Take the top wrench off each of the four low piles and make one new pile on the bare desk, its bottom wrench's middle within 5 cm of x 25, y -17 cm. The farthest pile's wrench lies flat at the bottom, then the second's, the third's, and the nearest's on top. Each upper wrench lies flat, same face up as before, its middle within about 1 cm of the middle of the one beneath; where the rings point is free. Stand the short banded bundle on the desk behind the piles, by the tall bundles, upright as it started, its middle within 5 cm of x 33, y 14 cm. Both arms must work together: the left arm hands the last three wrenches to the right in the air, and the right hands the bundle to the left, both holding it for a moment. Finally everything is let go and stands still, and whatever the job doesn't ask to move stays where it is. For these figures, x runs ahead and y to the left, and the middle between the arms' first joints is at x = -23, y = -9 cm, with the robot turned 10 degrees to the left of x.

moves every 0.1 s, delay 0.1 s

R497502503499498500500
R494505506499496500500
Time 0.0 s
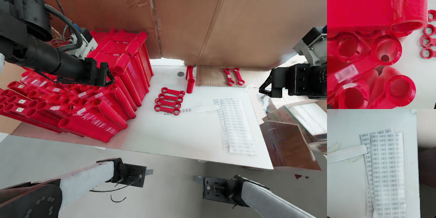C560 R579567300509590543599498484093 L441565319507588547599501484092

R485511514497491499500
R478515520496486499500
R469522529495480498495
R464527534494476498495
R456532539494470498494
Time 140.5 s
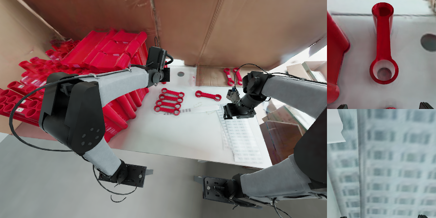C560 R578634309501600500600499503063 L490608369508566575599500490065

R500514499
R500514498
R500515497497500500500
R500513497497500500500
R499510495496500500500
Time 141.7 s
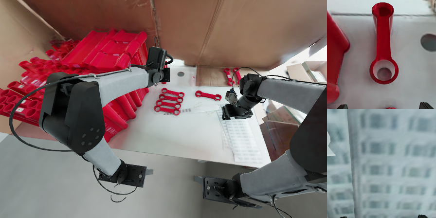C560 R578638310502600499600498503063 L490608369508566575599500490065

R499504497
R500500500500500500500
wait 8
R500501502
R500501503
R500501506500501500500
R501502509
R501501511500502500500
R501500514
R501499516501503500500
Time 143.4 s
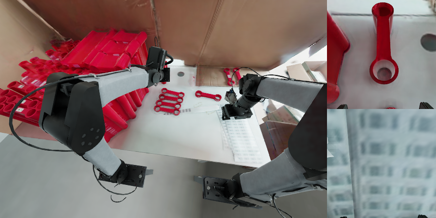C560 R578638311502600497600498502063 L490608369508566575599500490065

R501498517502503500500
R501498516502503500500
R500497515
R500497512
R500497510
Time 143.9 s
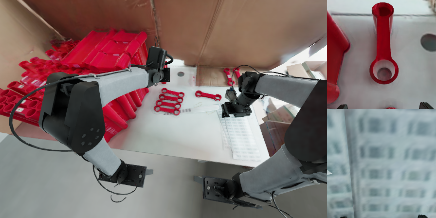C560 R579638313503600497600497499063 L490608369508566575599500490065

R500497509
R500497509
R500500500500500500500
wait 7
R500499500500500497500
R500498500500500494500
R499498502500500495500
R499498503501500496500
R499497504
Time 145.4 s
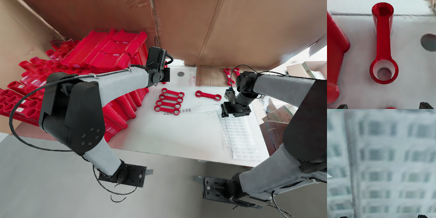C560 R579638313506600497600494499063 L490608369508566575599500490065

R499496506
R499495507
R499494508
R499493508
R499493508
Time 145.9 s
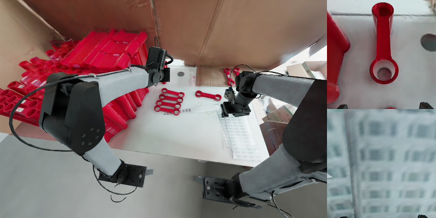C560 R579638314507600496600493499063 L490608369508566575599500490065

R499494508
R499494509
R499494508
R500494508
R500494508
R500494508
R500500500500500500500
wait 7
R499501501
R499501501
R499502502501499500500
R498503503
R498503503502499500500
R498504504
R497504504
R497504503502499500500
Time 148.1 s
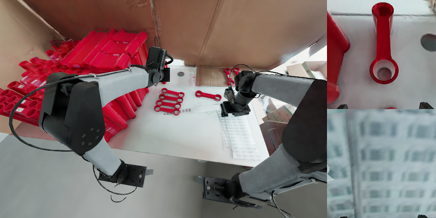C560 R579638314508600497600492500063 L490608369508566575599500490065

R497504503
R497503502
R497503501
R497503501
R497502501
R497501501
R500500500500500500500
hold
hold
hold
hold
hold
hold
hold
R500500502
R500500503501500500500
R500499505502500500500
R500499506503500499500
R500498507503500499500
R500498508503499499500
R500497508504499499500
R500497508504500500500
R500496508503500500500
R500495508503499499500
R500495508503500499500
R500495508503500499500
R500494508504500499500
R500494508504500500500
R500500500500500500500
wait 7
R500500502
R500499504
R500499506
R500498509
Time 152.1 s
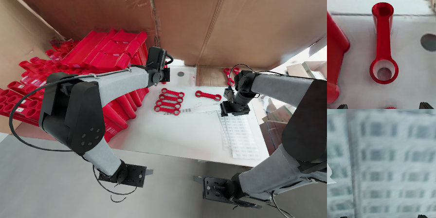C560 R579638315508600498600492500063 L490608369508566575599500490065

R500499511
R500498513
R500499513
R500499513
R500499512
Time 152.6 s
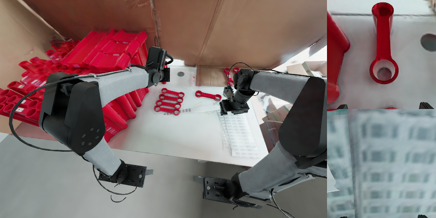C560 R578638317508600497600492501063 L490608369508566575599500490065

R501498511
R501498509
R501498507
R501498506
R501499506
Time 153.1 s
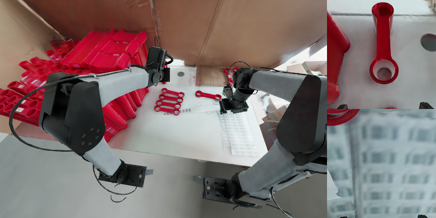C560 R578638318508600497600492500063 L490608369508566575599500490065

R500500500500500500500
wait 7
R501488504504500499500
R502476507508500498500
R502463509512500497500
R502450512516500497500
R502443511518500496500
R502444509518500496500
R503455504513500497500
R504466501508500498500
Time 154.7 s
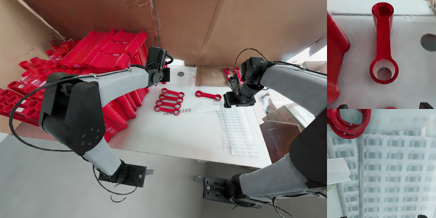C560 R579622322512598515599488499063 L490608369508566575599500490065

R508467496505500499500
R513460495505500499500
R517449497507500498500
R520445498508499498500
R516453500508498498500
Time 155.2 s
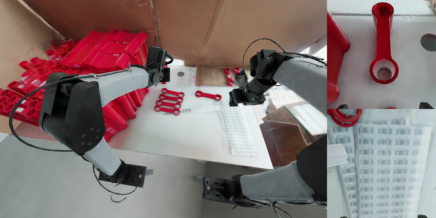C560 R582614318512599512599488497063 L490608369508566575599500490065

R512463500508498499500
R506473501507497499500
R504478501506498499500
R503479502506498499500
R503480502506498499500
